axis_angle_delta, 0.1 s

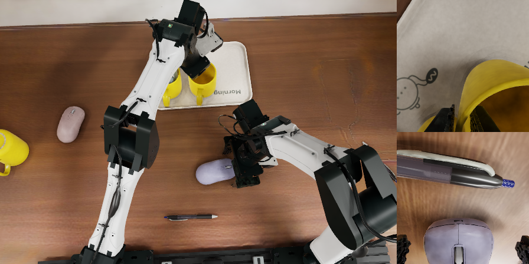R 244 -63 30, -9 37 -93, -98 -21 2, 87. L 530 28 92, 27 -19 -94, -78 -61 -10, 10. Camera 24 31 907, 35 -1 -94, -3 -100 -1

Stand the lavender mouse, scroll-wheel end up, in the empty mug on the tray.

right position: 0.2 0.5 -1.1; rotation: -0.50 0.14 -0.85 1.1
left position: 0.0 0.5 -0.3; rotation: 0.88 0.09 0.47 0.8; gripper: 0.0
